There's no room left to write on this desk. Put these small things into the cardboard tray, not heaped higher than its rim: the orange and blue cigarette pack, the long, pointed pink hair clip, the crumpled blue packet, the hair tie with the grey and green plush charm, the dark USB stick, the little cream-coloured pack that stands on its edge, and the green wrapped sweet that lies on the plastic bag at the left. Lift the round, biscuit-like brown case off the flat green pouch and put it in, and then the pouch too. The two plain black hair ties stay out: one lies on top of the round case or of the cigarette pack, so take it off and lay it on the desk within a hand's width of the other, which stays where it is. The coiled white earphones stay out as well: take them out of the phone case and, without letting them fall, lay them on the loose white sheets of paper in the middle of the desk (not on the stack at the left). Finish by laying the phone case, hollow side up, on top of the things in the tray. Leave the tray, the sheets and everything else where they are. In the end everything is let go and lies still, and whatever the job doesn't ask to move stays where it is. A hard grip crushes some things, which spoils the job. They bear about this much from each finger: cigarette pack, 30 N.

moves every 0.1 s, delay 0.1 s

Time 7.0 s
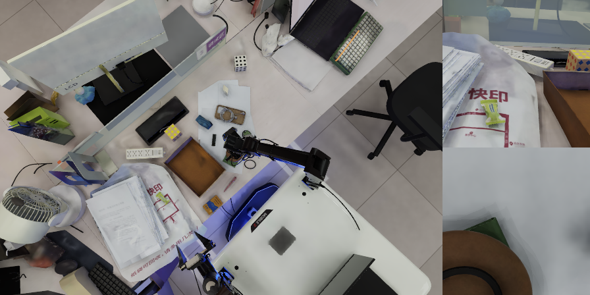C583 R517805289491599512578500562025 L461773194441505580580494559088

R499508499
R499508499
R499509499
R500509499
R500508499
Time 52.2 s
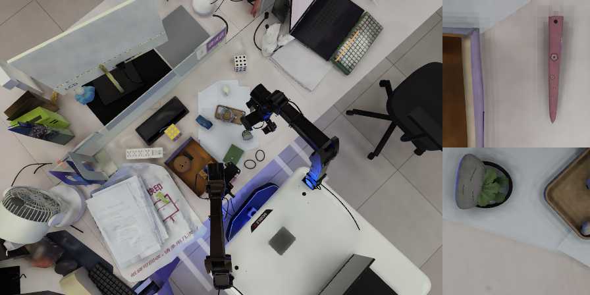C583 R537784318486599492448500585088 L498795250509599512574501433040

L515506491504496498500
L510502495504497499500
L507503497503498499500
L505506498
L504507498
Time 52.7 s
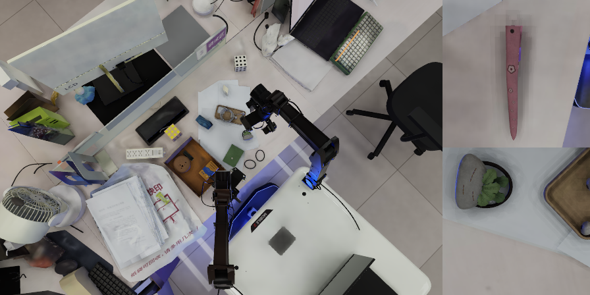C583 R537784318486599492448500585088 L504798246511598515577502436040

L504505499502499499500
L503504499
L504504499
L504504499502499500500
L503503500
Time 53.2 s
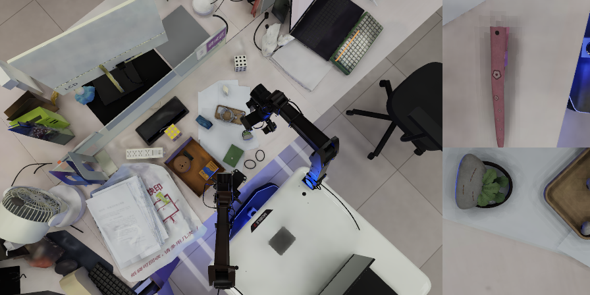C583 R537784318486599492448500585088 L506802244512598516577501436040

hold
hold
L499498501
L498498500
hold
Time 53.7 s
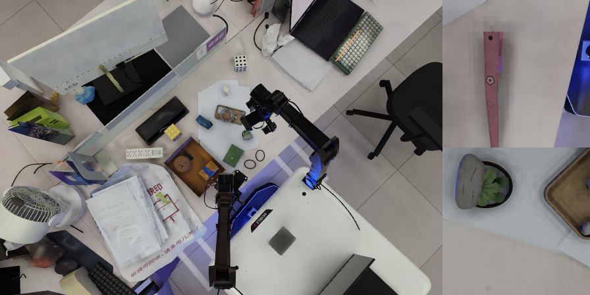C583 R537784318486599492448500585088 L507802244512598517577502437040

hold
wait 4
L505509508
L509516515
L508515513500499500500
L507514509
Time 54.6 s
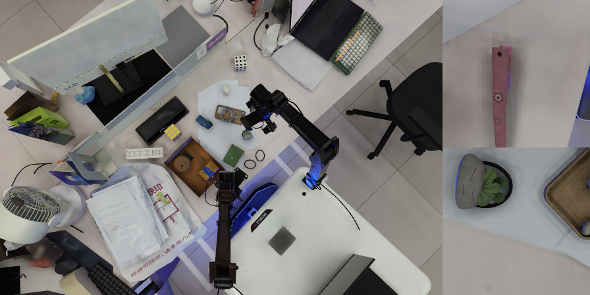C583 R537784318486599492448500585088 L508805247511598518578503437040

L506514509
L505517508
L505515507
L504512506
L503508504
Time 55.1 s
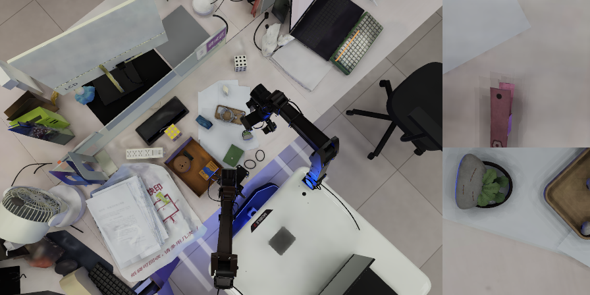C583 R537784318486599492448500585088 L509811250511598518578503438040

L502507503
L502508502
L502510502
L502510501
L502509501
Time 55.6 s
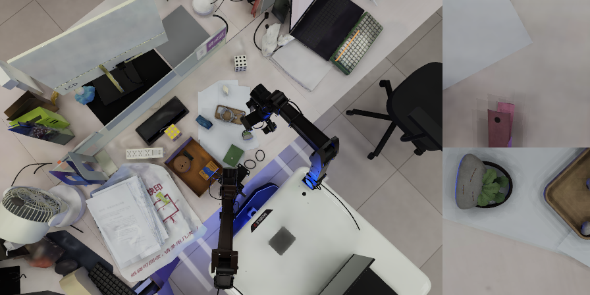C583 R537784318486599492448500585088 L510814252511598519578503438040

L501506501499500500495
L501505500499500500495
L501503500499500500492
L502502500500500500492
L502502500500500500492
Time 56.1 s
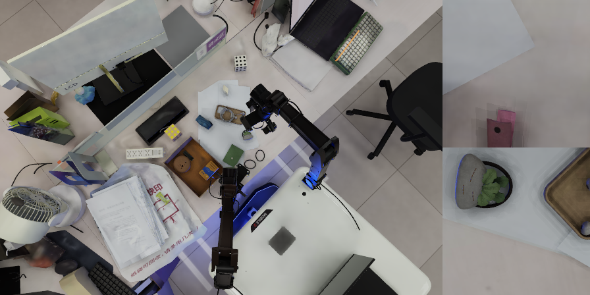C583 R537784318486599492448500585088 L510815252511598518578503438032

L501502500499500500492
L500502499499500500492
L501501499500500500492
L501501499500500500492
L500500500500500500492
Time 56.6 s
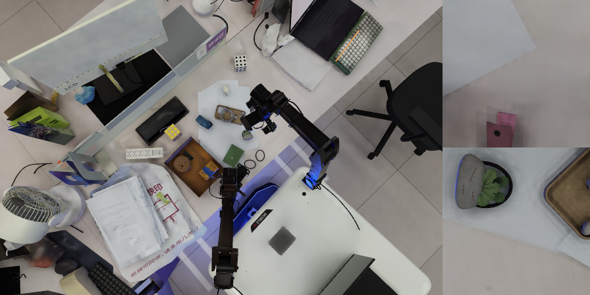C583 R537784318486599492448500585088 L510816252511598518578502438018

L499500500500500500492
L500500500500500500494
hold
hold
hold
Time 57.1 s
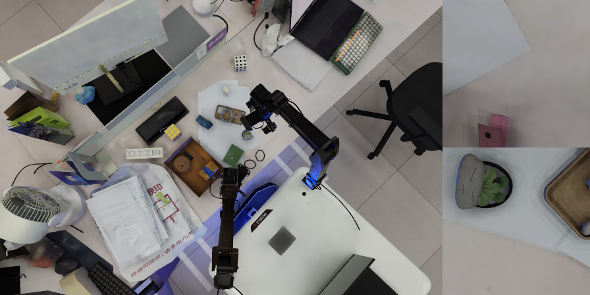C583 R537784318486599492448500585088 L511816252511598518578502438010

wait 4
L500489499
L499478497
L493459497500501500500
L488446498
L472448501501502499500
L462456503500503499500
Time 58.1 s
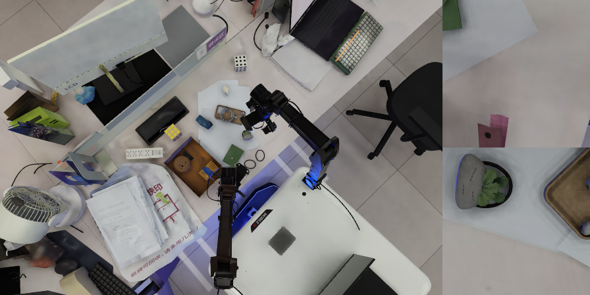C583 R537784318486599492448500585088 L507801252511598519578503438010

L458473505499503500500
L464486506498504499500
L468495506498504499500
L481496504499503498500
L479500506500503499500
